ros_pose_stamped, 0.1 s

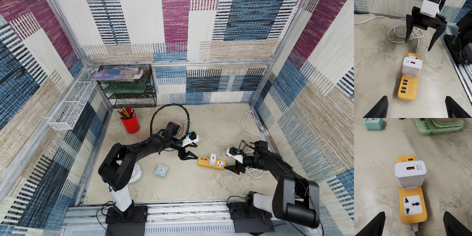R 224 -233 87, 32 73 -60, 93 -37 3, 75. L 262 -51 143, -17 -87 -45, -98 10 19, 75. Camera -120 43 883, 65 0 -76, -3 -100 -2
right_pose: {position: {x: 0.2245, y: -0.2327, z: 0.0874}, orientation: {x: -0.738, y: -0.506, z: -0.378, w: 0.239}}
right_gripper: {position: 0.0747}
left_pose: {position: {x: 0.2618, y: -0.0515, z: 0.1435}, orientation: {x: 0.607, y: -0.598, z: 0.288, w: 0.437}}
left_gripper: {position: 0.0754}

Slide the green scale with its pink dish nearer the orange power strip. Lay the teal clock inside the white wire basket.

right_pose: {position: {x: 0.2206, y: -0.2280, z: 0.1293}, orientation: {x: -0.750, y: -0.487, z: -0.370, w: 0.251}}
right_gripper: {position: 0.0756}
left_pose: {position: {x: 0.2539, y: -0.0193, z: 0.1316}, orientation: {x: 0.711, y: -0.550, z: 0.212, w: 0.383}}
left_gripper: {position: 0.0759}
